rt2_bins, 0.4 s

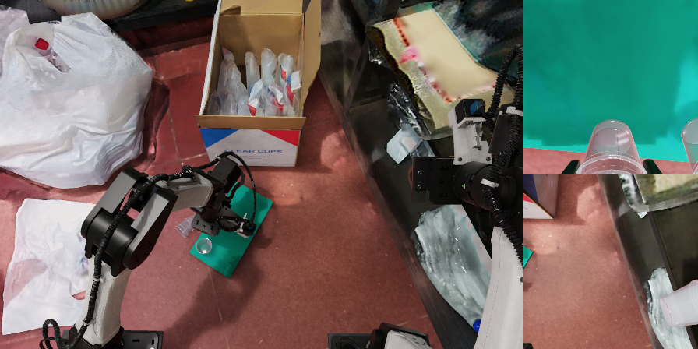R 272 -324 466, 50 -1 -87, 1 -100 1, 94. L 309 93 48, -2 2 -100, -93 36 3, 37. Camera 17 -36 1055, 39 1 -92, 1 -100 0

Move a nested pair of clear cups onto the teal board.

0 128 128 128 128 128 128 0 128 128 128 128 128 128 163
